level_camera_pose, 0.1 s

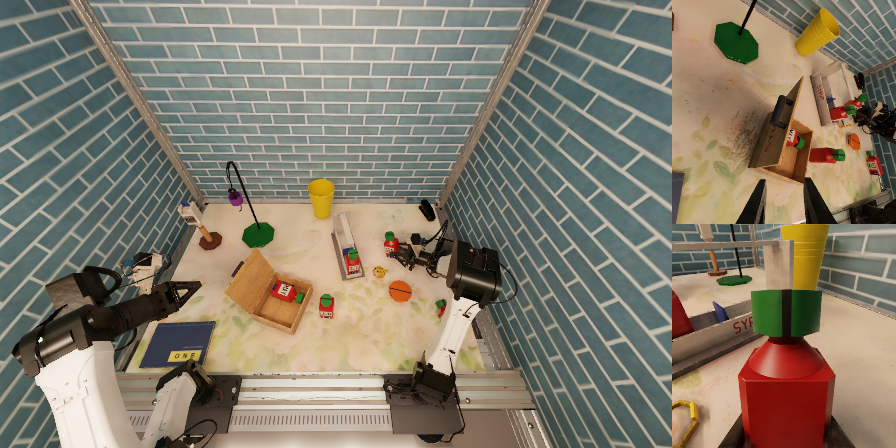R 237 759 508, -85 16 50, 50 2 86, 46. L -345 531 241, 42 57 71, 81 -58 -1, 26. Camera 801, 1 77 64, 100 -1 0
R559690377415516550550502586046 L414633310542557571581442499026

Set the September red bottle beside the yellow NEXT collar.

R559690377415516550550501586044
